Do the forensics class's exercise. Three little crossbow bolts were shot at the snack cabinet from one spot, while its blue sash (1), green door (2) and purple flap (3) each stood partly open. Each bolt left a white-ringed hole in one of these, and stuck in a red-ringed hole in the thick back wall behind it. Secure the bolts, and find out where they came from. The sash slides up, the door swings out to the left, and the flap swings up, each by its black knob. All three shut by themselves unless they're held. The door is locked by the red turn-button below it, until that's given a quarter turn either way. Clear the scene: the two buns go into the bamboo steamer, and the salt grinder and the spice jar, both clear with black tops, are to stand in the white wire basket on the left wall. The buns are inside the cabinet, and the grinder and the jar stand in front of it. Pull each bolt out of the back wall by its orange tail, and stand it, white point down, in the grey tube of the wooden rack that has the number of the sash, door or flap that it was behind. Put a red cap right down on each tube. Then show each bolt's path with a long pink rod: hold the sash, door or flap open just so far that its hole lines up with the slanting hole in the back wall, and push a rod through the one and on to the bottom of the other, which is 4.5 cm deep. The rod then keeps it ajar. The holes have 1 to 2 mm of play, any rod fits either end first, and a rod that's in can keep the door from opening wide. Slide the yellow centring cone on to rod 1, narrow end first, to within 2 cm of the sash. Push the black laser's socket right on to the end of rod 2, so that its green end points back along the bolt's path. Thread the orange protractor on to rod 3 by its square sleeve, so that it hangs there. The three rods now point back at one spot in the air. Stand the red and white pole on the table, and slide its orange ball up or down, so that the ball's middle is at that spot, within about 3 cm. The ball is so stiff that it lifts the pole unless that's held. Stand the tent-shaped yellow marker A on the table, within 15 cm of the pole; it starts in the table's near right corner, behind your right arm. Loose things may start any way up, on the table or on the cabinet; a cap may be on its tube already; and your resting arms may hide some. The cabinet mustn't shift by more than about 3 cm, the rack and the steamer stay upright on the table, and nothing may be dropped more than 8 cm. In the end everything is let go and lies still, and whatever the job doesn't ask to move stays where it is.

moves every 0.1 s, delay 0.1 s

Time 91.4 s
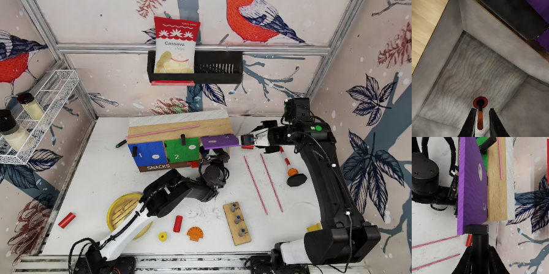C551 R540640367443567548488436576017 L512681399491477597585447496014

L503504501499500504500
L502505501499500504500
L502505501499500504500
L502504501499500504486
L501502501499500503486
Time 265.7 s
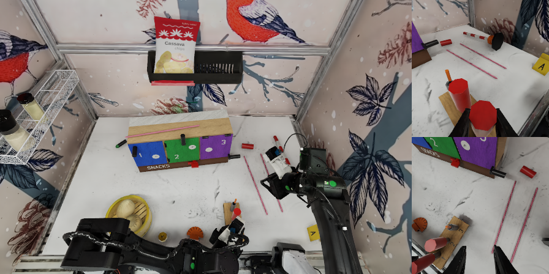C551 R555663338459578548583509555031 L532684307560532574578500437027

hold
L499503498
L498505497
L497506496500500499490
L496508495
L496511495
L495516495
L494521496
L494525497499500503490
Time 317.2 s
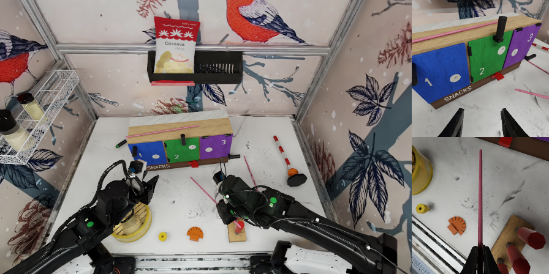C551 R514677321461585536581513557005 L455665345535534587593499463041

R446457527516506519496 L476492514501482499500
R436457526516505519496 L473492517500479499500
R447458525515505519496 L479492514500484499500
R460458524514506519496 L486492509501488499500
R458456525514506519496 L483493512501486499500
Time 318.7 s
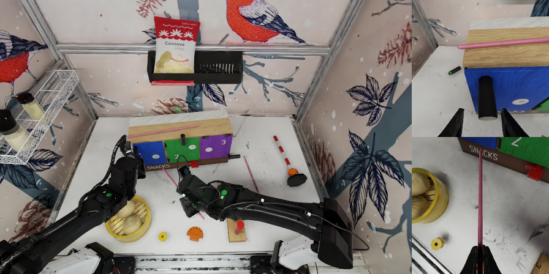C551 R487679329459581543581511558005 L433671367486539591599504514041

R480462519510503515496 L504484509506500498500
R483469515508503513496 L503485507505500498500
R488480510506502510496 L502487506504500499500
R492487505504501507496 L501488505504500499500
R494490503503500505496 L501491504503499499460
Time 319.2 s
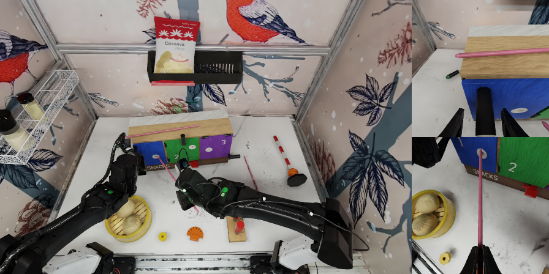C551 R483671333453573550582515556005 L433669370487536593599501513041

R496494500501500503496 L500495503502499500460
R498497499 L499499502501499500481
L499499501501499500484
L499499501501499500484
L499499501501499500484
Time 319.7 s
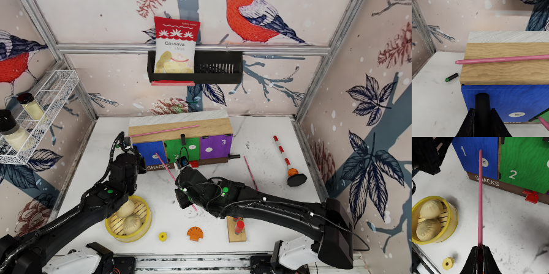C551 R482669334450570551581517556005 L434668370487534593599500513017

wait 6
L499493501
L499487501
L499480501
L499474501
L499476501
L499476501
L499478501
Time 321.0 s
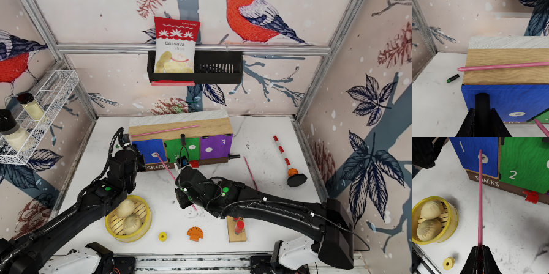C551 R482669334450570551581517556005 L434664370487535593599501514017

L499477501
L499478501
L499480501
L500481501
L500481501
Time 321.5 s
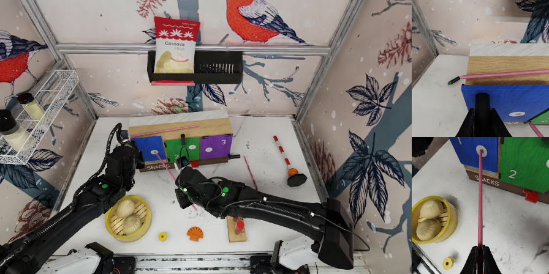C551 R482669334451570551581517556005 L434659370487536593599501514017

L499482501
L500485501
L500488501
L500489501
L500490501
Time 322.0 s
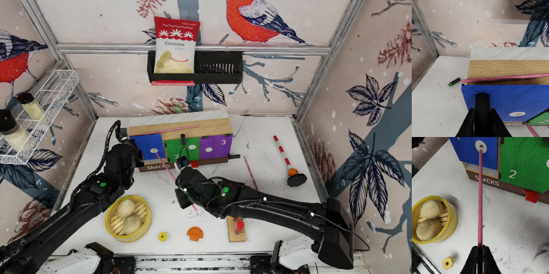C551 R482669334450570551581517556005 L434657370487536593599501514017

L499490501
L500490501
L500490501
L500490501
L500490501
L499490501
L500490501
L500491501
L500491501
L500491501
L500491501
R500501501 L500491501
R500502501 L500491501
R500503501 L500491501
R500503501 L500491501
R499504503 L499491501
R497504505 L500491501
R496505508 L500491501
R494505510 L500491501
R493504510 L500491501
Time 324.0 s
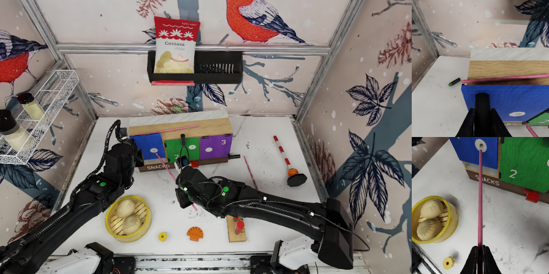C551 R482669334450570551581517556005 L434656370487536593599501514017

R493503507 L500491501
R495502505 L500491501
R496502504 L499491501
R496503504 L500491501
R496503504 L500491501
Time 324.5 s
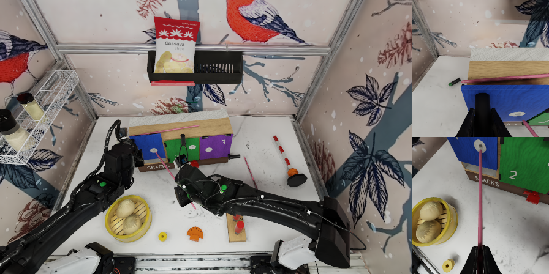C551 R481669336450571551581518555005 L434656370487536593599501514017

R497503503 L500492501
R498502502 L500492501
L500491501
L499491501
L500491501
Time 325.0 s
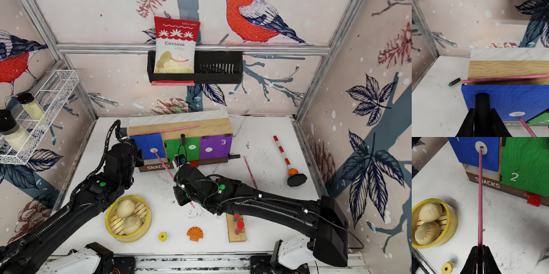C551 R480670337450570551581517556005 L434656370487536592599501514017

L500492501
L500492501
L500492501
R501501500 L500491501
R501501501 L500492501
R501500502 L500492501
R501500502 L500492501
R500500503 L500491501
R498499503 L499492501
R496499504 L499492501
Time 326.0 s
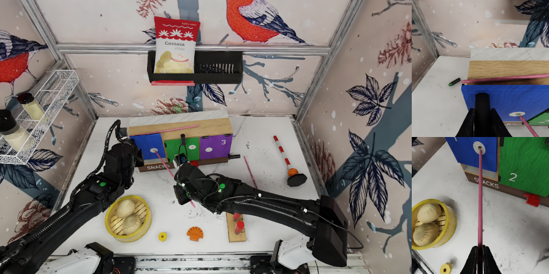C551 R480670338451570551581517556005 L434656370487536592599501514017

R495498505 L500492501
R494498506 L500492501
R494499507 L500492501
R495498507 L499492501
R497497507 L500492501
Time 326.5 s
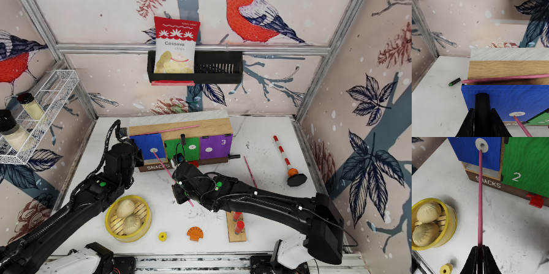C551 R478672338450572549581517557005 L434656370487536592599501514017

R499495507502502502496 L500492501
R499494506502502502496 L500492501
R499495506502502502496 L499493501
R500494506502502502496 L499493501
R500495506502502502496 L500493501
R500495506502502502496 L500493501
R500495506502502502496 L500493501
R499495506502502502496 L499493501
R499495505502502502496 L499493501
R499495505502502502496 L500493501
R499495505502502502496 L500493501
R499495505502502501496 L500493501
R499495505502502501496 L499493501
R499495505502502501496 L499493501
R499495505502502501496 L500493501
R499495505502502501496 L500493501
R502495501502502502496 L500493501
R504494498502502502496 L500493501
R506494496502502501496 L499493501
R508494494502502501496 L499494501
R509495492502502501496 L500495501
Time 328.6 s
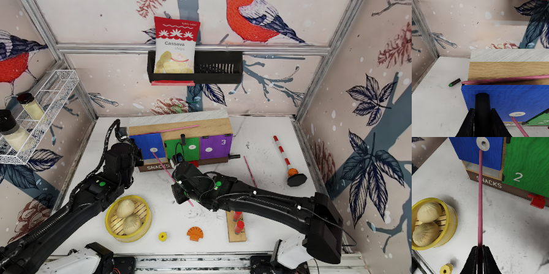C551 R478672338450571549580517557005 L434655370487535593599501514017

R510496490 L500497501
R512497488
R512499486
R511501487 L500502501
R509504487 L500502501
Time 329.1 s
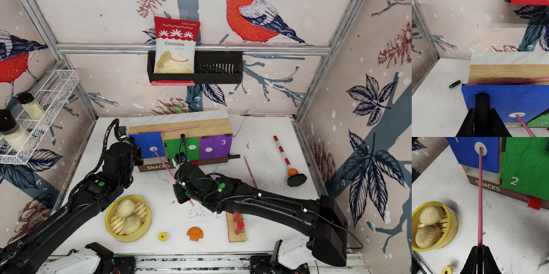C551 R479669338449568552581518556005 L434654370487534593599500514017

R509507487498500497496 L500502501
R509507487498500497496 L500502501
R509507487498499497496 L500502501
R508507489498499497496 L500502501
R506507491498499496496 L500502501
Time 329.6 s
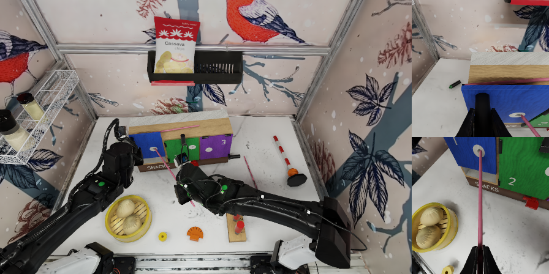C551 R481668338449567554581518555005 L434654370487534593599500514017

R503510492497498496496 L500502501
R502511492497498496496 L500502501
R501510493497497497496 L500502501
R500508494497497497496 L500502501
R499505496498498498496 L500502501
